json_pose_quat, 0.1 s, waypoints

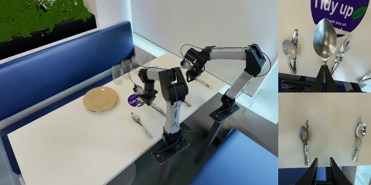R 275 -164 120, 23 0 -97, 11 -99 3, 31. L 289 168 68, -4 0 -100, 34 -94 -2, 6. Camera -283 630 901, 59 -40 -71, -56 -83 0
{"right": {"position": [0.275, -0.164, 0.120], "rotation": [0.006, 0.991, 0.056, 0.118], "gripper": 0.031}, "left": {"position": [0.289, 0.168, 0.068], "rotation": [0.004, -0.985, -0.170, 0.020], "gripper": 0.006}}

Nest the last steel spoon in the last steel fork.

{"right": {"position": [0.274, -0.161, 0.125], "rotation": [-0.006, 0.991, 0.059, 0.124], "gripper": 0.030}, "left": {"position": [0.289, 0.168, 0.071], "rotation": [0.005, -0.984, -0.180, 0.006], "gripper": 0.000}}
